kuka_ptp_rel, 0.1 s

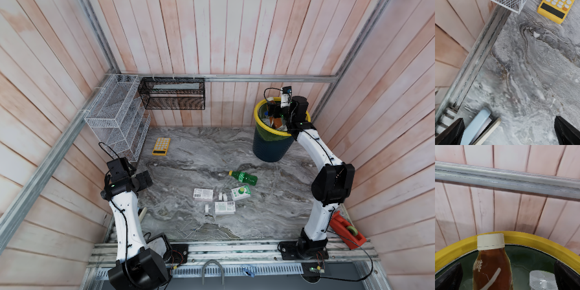R joints 6 113 105 -5 0 -6, 606 -246 329, 97 9 -22, 11 -99 9, 90. L joints 28 62 57 -54 1 1, 243 428 181, 48 23 -85, 45 -89 2, 90. Camera -110 87 895, 62 -2 -78, -3 -100 1

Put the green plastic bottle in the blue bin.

R: PTP_REL {A1 1.61, A2 -2.96, A3 1.05, A4 -7.10, A5 0.50, A6 -1.72}
R: GRIP(90.5)
L: GRIP(90.8)
